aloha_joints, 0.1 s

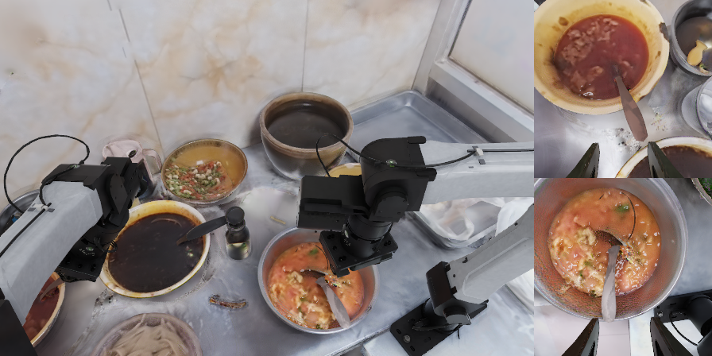R joints 56 73 66 -82 6 66, 126 -189 154, 9 -4 -99, -18 -98 2, 47. L joints -33 117 101 -77 -36 -95, 373 222 131, 29 52 -80, 87 -49 0, 44. Camera -74 84 710, 58 -34 -74, -50 -87 0
[-0.575, 2.037, 1.756, -1.341, -0.637, -1.655, 0.48, 0.975, 1.271, 1.153, -1.427, 0.100, 1.152, 0.51]

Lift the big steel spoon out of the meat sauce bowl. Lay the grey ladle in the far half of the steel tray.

[-0.596, 2.128, 1.871, -1.397, -0.668, -1.825, 0.47, 1.041, 1.299, 1.137, -1.396, 0.066, 1.271, 0.50]
